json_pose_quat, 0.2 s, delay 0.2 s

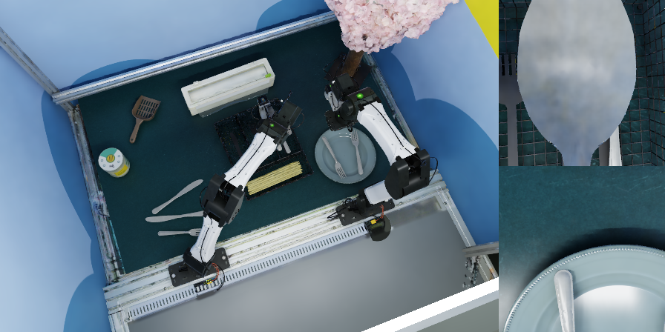R 285 -283 148, 18 0 -98, 1 -100 0, 22. L 351 -77 125, 47 -12 -87, 0 -99 14, 8. Camera -124 168 1364, 28 -10 -95, -33 -94 0
{"right": {"position": [0.285, -0.283, 0.148], "rotation": [0.001, -0.996, -0.005, -0.092], "gripper": 0.022}, "left": {"position": [0.351, -0.077, 0.125], "rotation": [0.067, 0.967, 0.019, 0.244], "gripper": 0.008}}

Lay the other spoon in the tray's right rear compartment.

{"right": {"gripper": 0.023}, "left": {"position": [0.371, -0.115, 0.058], "rotation": [0.002, 0.978, 0.035, 0.206], "gripper": 0.000}}
